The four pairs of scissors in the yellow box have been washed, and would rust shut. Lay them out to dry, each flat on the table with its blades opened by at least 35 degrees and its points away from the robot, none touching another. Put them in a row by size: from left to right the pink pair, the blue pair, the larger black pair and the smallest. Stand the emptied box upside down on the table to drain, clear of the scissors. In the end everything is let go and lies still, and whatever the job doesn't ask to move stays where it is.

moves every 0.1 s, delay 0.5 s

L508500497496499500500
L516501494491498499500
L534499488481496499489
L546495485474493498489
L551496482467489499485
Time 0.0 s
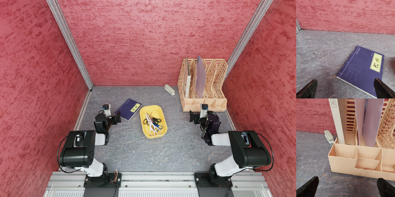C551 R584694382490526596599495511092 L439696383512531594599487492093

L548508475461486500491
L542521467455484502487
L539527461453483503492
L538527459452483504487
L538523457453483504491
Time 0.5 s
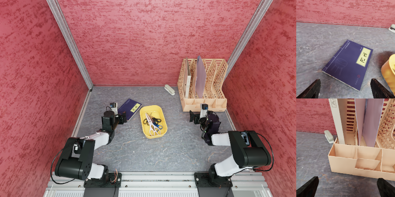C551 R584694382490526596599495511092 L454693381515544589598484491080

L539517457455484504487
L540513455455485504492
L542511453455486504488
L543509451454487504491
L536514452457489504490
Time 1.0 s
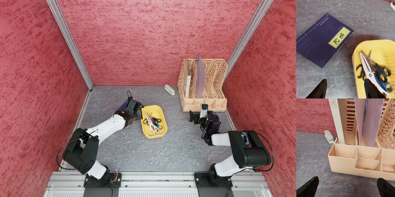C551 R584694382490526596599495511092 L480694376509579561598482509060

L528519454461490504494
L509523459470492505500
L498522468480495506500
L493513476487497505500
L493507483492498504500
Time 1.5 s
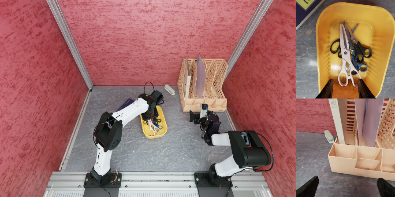C551 R584694382490526596599495511092 L504698369506598521595488528040

L493505485493499504500
L493505486494499505500
L493504487494500504500
L493504488495500505500
L494504489495500504500
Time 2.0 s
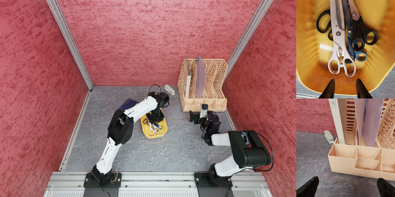C551 R584694382490526596599495511092 L510705361505600497593496536036

L495504492496500503500
L496504495497500502500
L497503498
L499502499
hold
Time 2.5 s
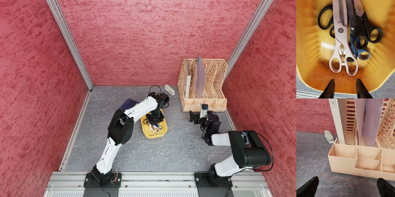C551 R584694382490526596599495511092 L510705359504600494593499537036

hold
hold
L503508501502500498500
L506517501503500496500
L508524500504500494500
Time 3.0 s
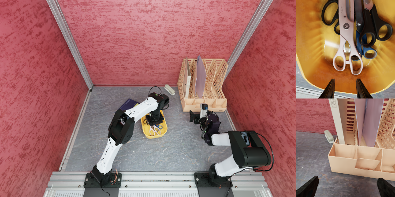C551 R584694382490526596599495511092 L509706357501600491593502537036

L512522503506500491500
L514511507508500490500
L515501510509500490500
L515495512509500491500
L511495509507500494500
L509493507506500495500
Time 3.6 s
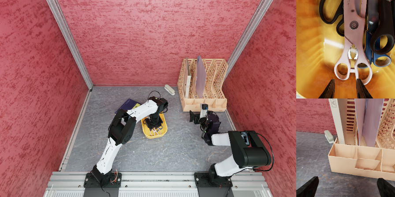C551 R584694382490526596599495511092 L507715354500599487593505537036

L508493506505500495500
L507494505505500496500
L507495505505500496500
L507497505505500496500
L507498505504500496500
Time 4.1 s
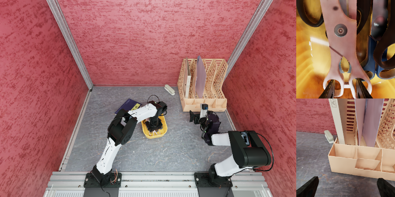C551 R584694382490526596599495511092 L508721354504599490593500537036

L507498505504500496500
L507498505504500497500
L507497505504500497500
L507498505504500497500
L507498505504500497500
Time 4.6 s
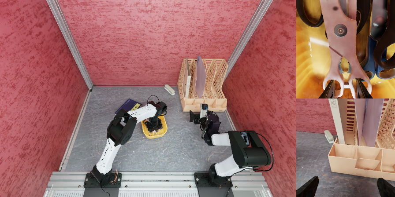C551 R584694382490526596599495511092 L508721354505599491593499537036

L507497505504500497500
L507498505504501497500
L507498505504501497500
L507498505504501497463
L507498505504501497464
L502498503503501499479
L501497502502501499479
L501497502502501499479
L502497502
L501498502
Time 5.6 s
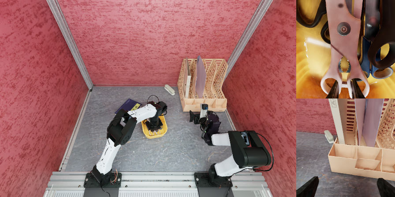C551 R584694382490526596599495511092 L510721355507599492592496538021

L501497502
L501498502
L501498502
L501498502
L501498502
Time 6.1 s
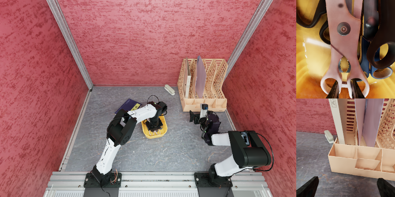C551 R584694382490526596599495511092 L510721355507599493593496538021

L501498502
L501498502
L501498502
L501498501
L501498502
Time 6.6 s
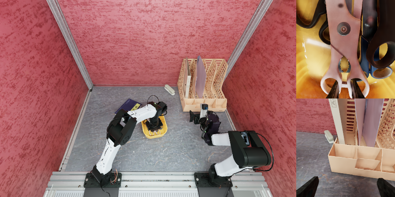C551 R584694382490526596599495511092 L510721355507600494593495537021

L501498502
L501498501
L501498501
L501498501
L501498500
hold
L500498501
L500498501
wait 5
L501494500
L500490500
L500475500500499501490
L500461500500500502490
L498445499498500506490
L495436495496500510490
L471448481494502511490
L446473465492503513490
L421502451489505514490
L415505454492507509490
L419502465497508503490
L426502471501509499490
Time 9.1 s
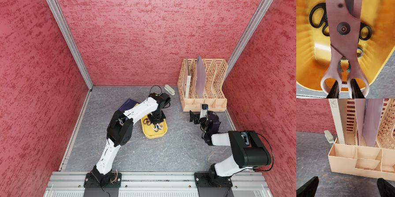C551 R584694382490526596599495511092 L514700360510600500593491536021

L431505472501510498490
L432508471500512499490
L431509470499512499490
L430509469499513499490
L430508467499513500490
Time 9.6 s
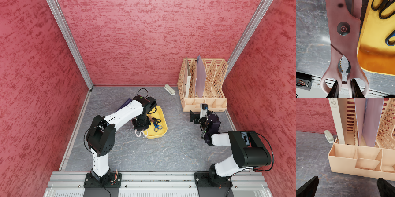C551 R584694382490526596599495511092 L485697342499600491595504532021

L430508466498514500490
L430508464497516500490
L430509461495517500490
L431509459494519499490
L433509458494520498490
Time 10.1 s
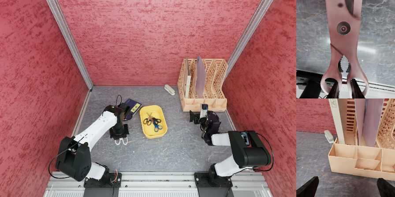C551 R584694382490526596599495511092 L456697330501600494597500525021

L438517461494521497490
L444524464495523496490
L466542478496521496490
L484557492498518496490
L497557502500515497490
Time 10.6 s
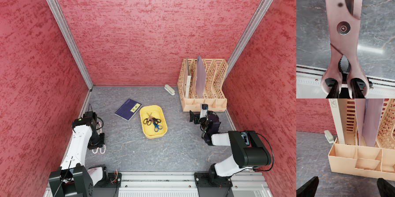C551 R584694382490526596599495511092 L425698317501600497598500522021

L498549506502509498490
L495534510503505500490
L496526509503502500490
L499520506
L502517503
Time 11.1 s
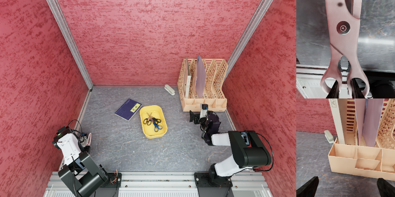C551 R584694382490526596599495511092 L409710304502599489600499508021

L504513501500501497490
L505510499499501496490
L506508498499501495490
L508508497499501495490
L508508497498501495490
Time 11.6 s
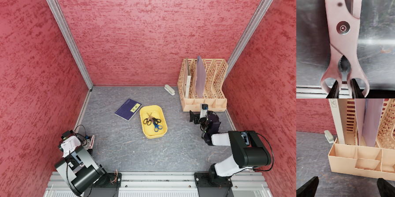C551 R584694382490526596599495511092 L407721306500600492600501503021

L508508497498501495490
L507506497499500495490
L506504499500500497490
L504501501
L502501501
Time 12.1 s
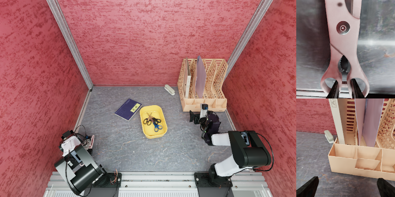C551 R584694382490526596599495511092 L406722307499600493600502502021

hold
hold
hold
hold
L500500500500500500514
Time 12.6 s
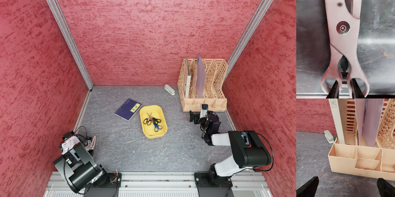C551 R584694382490526596599495511092 L408724306502600491600498502021

hold
hold
L500500499500500500490
L500500499499500500489
L500500499499500500494
hold
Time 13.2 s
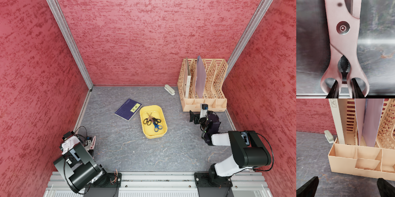C551 R584694382490526596599495511092 L408724306502600492600498502028

hold
hold
L500500499500500500540
L500499499500500500540
L500499499500500500540
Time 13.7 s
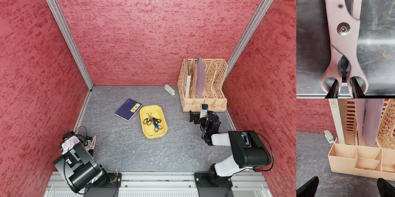C551 R584694382490526596599495511092 L408724306502600492600498502024

L500499500500500500525
L500500500500500500515
hold
hold
hold
hold
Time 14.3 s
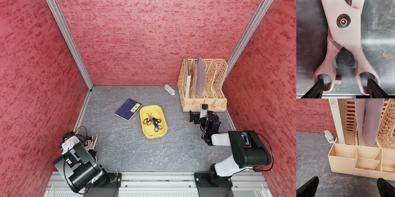C551 R584694382490526596599495511092 L408724306503600492600498502084

L500493500
L500486500
L500477500500500500483
L498470502501500501483
L498475506501500501468
L501483507500500500477
L502493509499500499466
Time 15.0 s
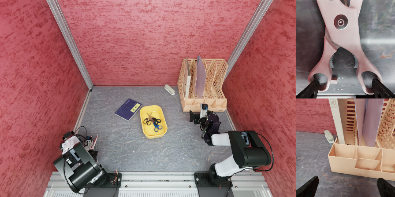C551 R584694382490526596599495511092 L409724306503600491600497502087

L501498513499499499477
L499504513500499500469
L498507513501498500480
L496512511502498501490
L496517509502498501500
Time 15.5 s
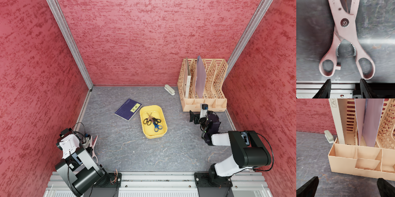C551 R584694382490526596599495511092 L409716307502600492600498501038

L498518506
L499517504
L498510505
L498506506
L499503505
